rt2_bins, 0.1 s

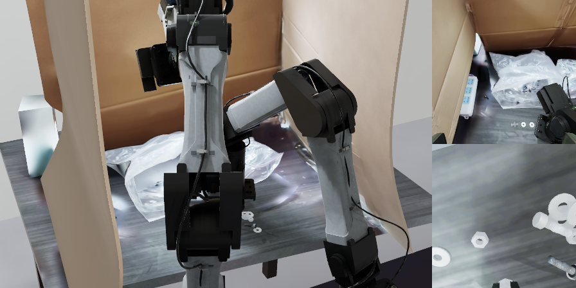R 326 -55 27, 1 0 -100, -40 -92 0, 9. L 269 90 424, 84 -2 -54, -3 -100 0, 92. Camera -669 438 844, 79 -37 -49, -42 -91 0

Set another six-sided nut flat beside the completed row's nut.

0 128 128 128 128 128 128 255 128 128 128 128 128 128 0
